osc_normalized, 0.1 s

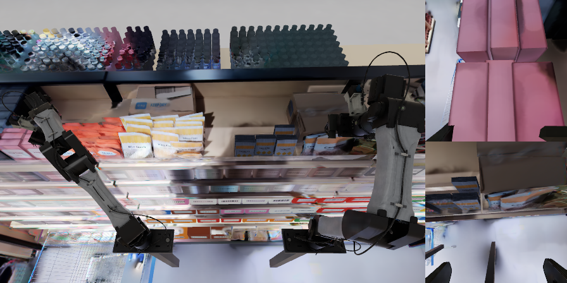R 267 -350 323, 46 -1 -89, -4 -100 -1, 92. L 373 754 125, -3 67 -74, 100 -1 -5, 71. Camera -163 34 941, 53 2 -84, 0 -100 -2

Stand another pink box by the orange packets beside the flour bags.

[0.000, 0.000, 0.000, 0.000, 0.000, 0.000, -1.00, -0.007, 0.001, 0.117, 0.001, -0.005, 0.003, -0.43]
